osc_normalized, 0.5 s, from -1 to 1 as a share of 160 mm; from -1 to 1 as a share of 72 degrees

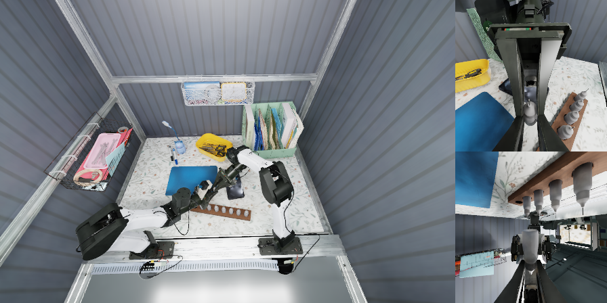R 242 -2 157, -51 74 -44, -83 -56 1, 15. L 236 6 132, 55 -79 -28, -82 -57 -1, 20. Camera -130 -60 892, 63 -1 -77, -3 -100 -1

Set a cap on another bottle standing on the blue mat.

[0.001, -0.001, 0.004, 0.002, 0.005, -0.002, 0.41, 0.001, 0.003, -0.008, 0.000, 0.000, 0.000, 0.68]
